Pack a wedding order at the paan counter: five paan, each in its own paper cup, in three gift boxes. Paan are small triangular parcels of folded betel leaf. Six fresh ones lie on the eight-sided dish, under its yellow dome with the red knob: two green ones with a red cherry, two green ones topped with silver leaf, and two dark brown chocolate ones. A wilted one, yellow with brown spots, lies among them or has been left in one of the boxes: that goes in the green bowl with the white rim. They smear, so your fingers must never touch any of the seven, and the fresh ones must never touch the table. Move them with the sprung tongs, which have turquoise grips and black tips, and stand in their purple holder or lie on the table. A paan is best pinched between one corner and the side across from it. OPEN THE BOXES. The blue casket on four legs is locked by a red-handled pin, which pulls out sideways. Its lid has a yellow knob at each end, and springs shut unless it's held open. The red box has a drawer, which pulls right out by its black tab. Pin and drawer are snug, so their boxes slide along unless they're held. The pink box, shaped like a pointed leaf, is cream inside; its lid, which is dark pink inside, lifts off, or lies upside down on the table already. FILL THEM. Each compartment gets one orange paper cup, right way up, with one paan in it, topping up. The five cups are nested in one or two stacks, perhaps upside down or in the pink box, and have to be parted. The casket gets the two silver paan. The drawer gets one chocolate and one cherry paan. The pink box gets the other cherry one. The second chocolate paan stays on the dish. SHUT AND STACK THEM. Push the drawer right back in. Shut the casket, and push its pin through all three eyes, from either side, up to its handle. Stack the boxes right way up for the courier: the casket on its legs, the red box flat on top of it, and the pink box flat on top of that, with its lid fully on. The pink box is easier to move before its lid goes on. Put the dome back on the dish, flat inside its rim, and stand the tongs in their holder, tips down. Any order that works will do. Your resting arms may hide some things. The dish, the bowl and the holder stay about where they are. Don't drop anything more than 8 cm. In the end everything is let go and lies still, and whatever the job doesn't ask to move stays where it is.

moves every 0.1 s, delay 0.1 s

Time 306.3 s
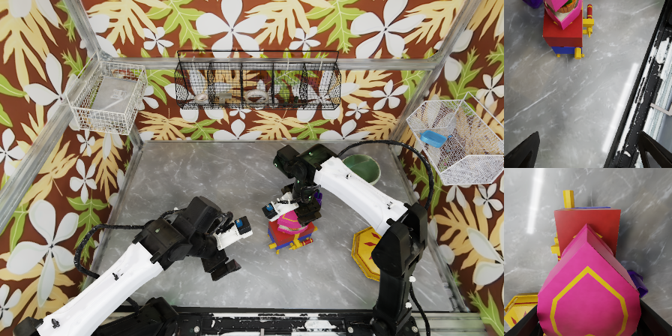C551 R532684347501600501462499592077 L486677316553583519538497407092

hold
R499506502
R499510503
R500515501
R502520499499500499500
R502516499
R500508501
R499503502
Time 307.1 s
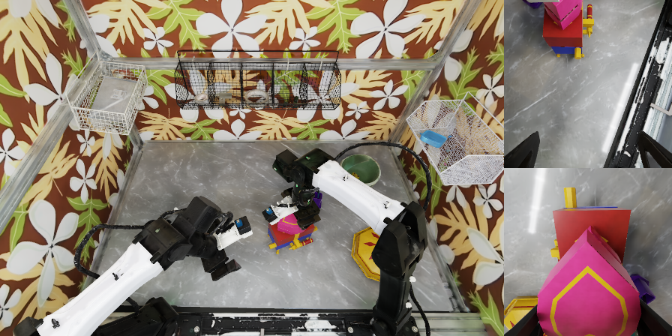C551 R533688346502600500462501592077 L486677316553583519538497407092

R500503501
R501503501
R501503500
R501503500
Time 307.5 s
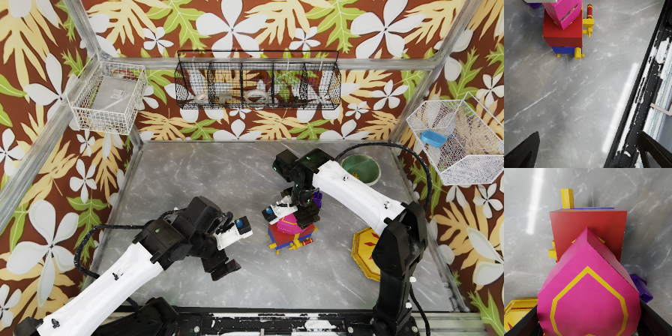C551 R532689346501600501462500592077 L486677316553583519538497407092

R501502500
hold
hold
hold
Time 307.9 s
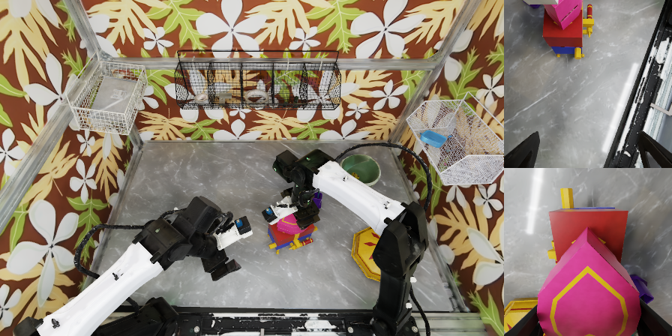C551 R532689346501600501462500592077 L486677316553583519538497407092

R500502501
R500503501
R500504501
R500505501
R500505501
R500505501
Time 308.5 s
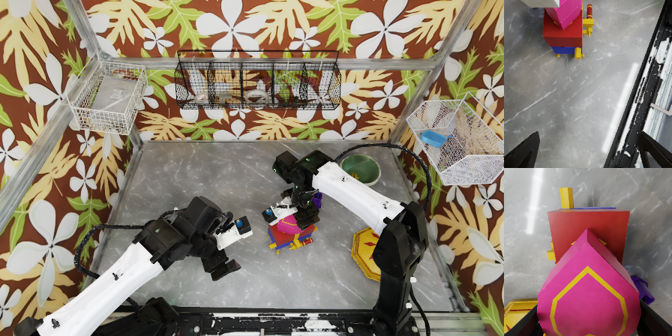C551 R532690346501600501462500592077 L486677316553583519538497407092

R500505501
R500504502
R499505502
R499507502
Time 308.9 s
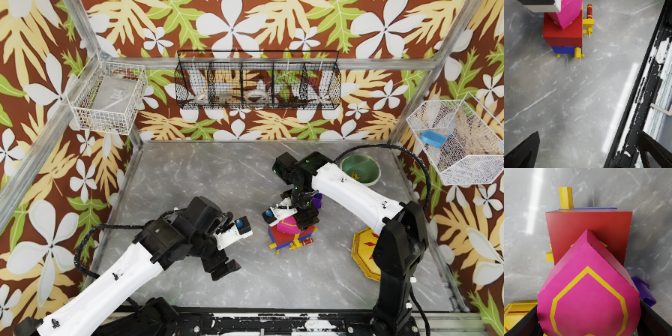C551 R532691347501600501462500592077 L486677316553583519538497407092

R500509500
R501510500
R501507500
R500504501
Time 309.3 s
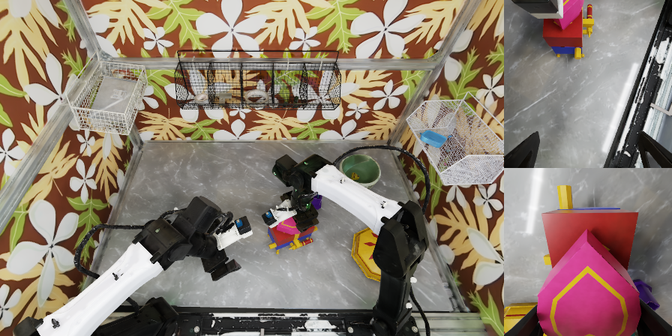C551 R533694346501600501462500592077 L486677316553583519538497407092

R500503501
R500503501
R501503500
R500503500
R500503500
R500503500
R500503500
R500503500
R500503500
R500503500
R500503500
R500503500499500499515
R500503500499501499515
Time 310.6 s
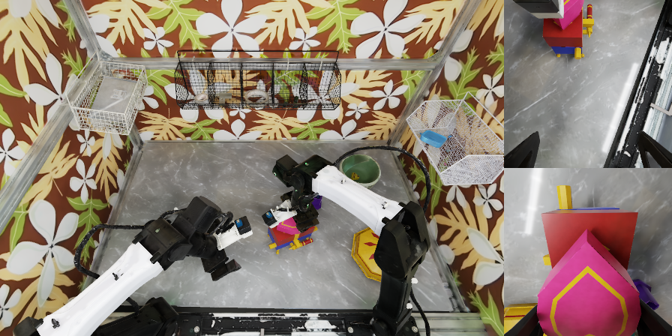C551 R533694346501600501462499592079 L486677316553583519538497407092

R501502499499500499510
R501500499
R501493498499501499500
R502487498498501498500
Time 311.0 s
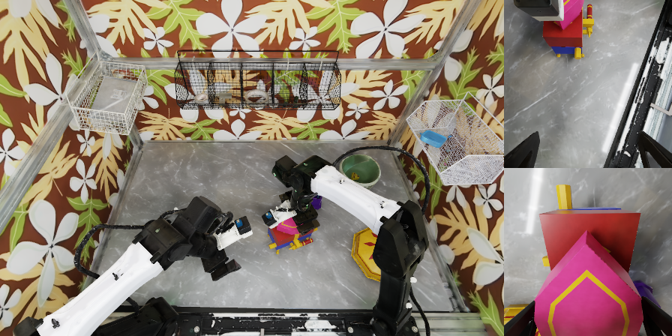C551 R533695346502600500462500592090 L486677316553583519538497407092

R503481497498501498500
R503476497498500498500
R503469496
R503464497499501499500
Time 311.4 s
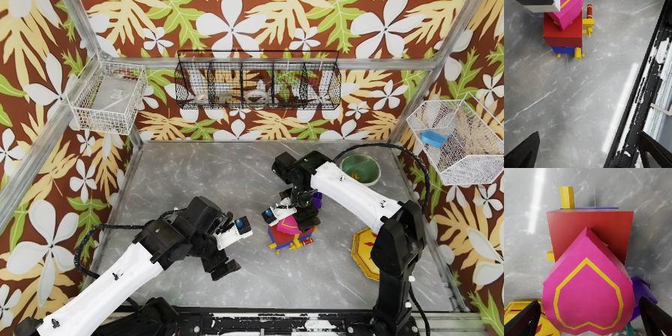C551 R532690346502600499462501592090 L486677316553583519538497407092

R515469502500505500500
R529475505501510500500
R544483509500514500500
R552482514502517501500
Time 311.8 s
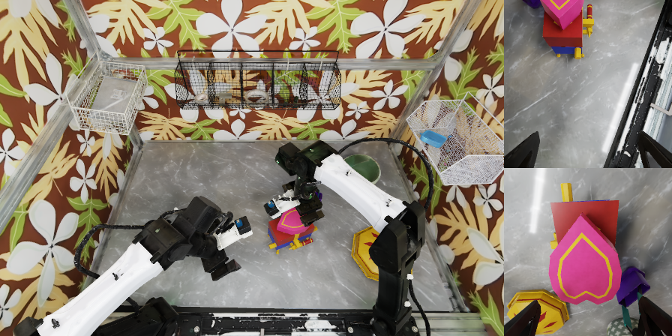C551 R536684349502600499466501594090 L486677316553583519538497407092

R559486514503519501500
R561491513503520501500
R549496509502517501500
R536497507502512501500
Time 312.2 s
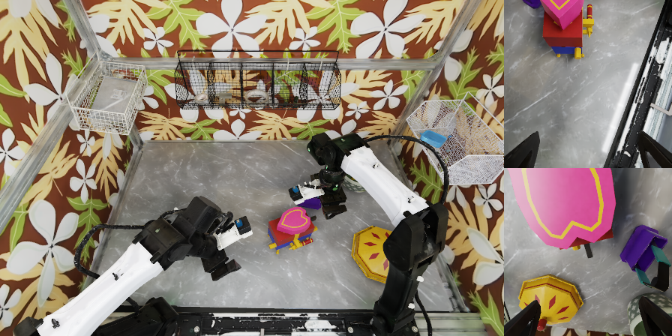C551 R555683354503600498488502599090 L486677316553583519538497407092

R517495504503506501500
R505492500503502501500
R500490499504500501500
R500490499503500501500
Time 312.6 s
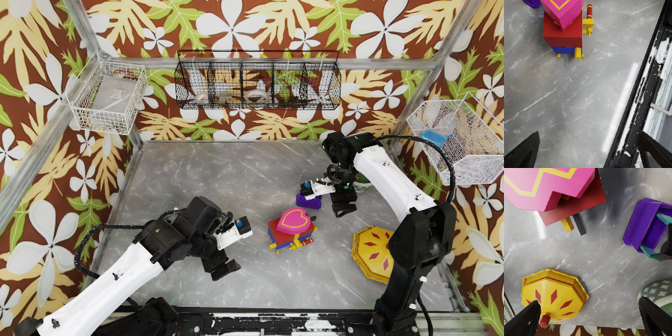C551 R562684356503600497496503600090 L486677316553583519538497407092

R500490498503500501500
R500490498503500501500
R500491498503500501500
R500493499
R500497499
hold
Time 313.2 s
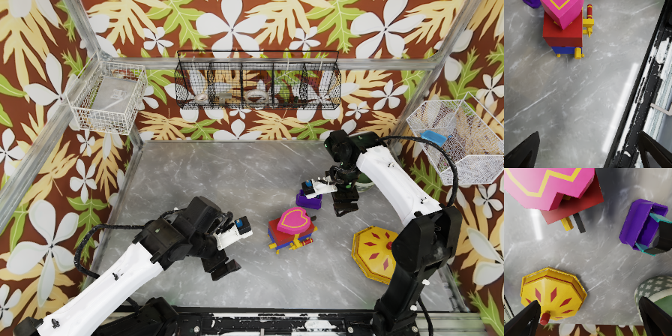C551 R562682356502600500496500600090 L486677316553583519538497407092

hold
hold
hold
hold
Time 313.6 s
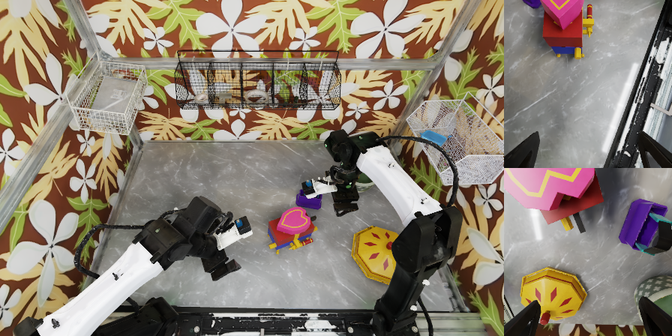C551 R562682356502600501496500600090 L486677316553583519538497407092

hold
hold
hold
hold
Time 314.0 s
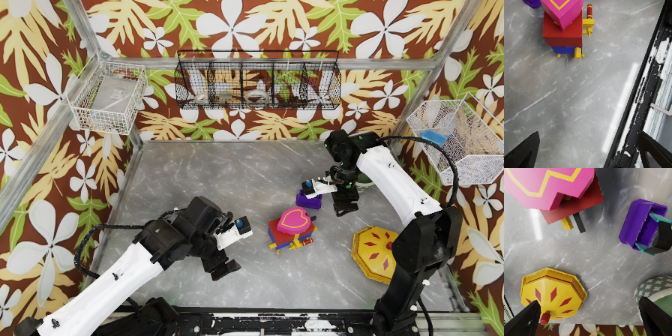C551 R562682356502600501496500600090 L486677316553583519538497407092

hold
hold
hold
hold
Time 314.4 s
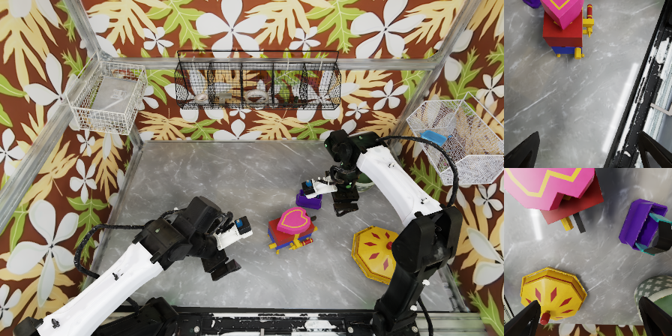C551 R562682356502600501496500600090 L486677316553583519538497407092

done
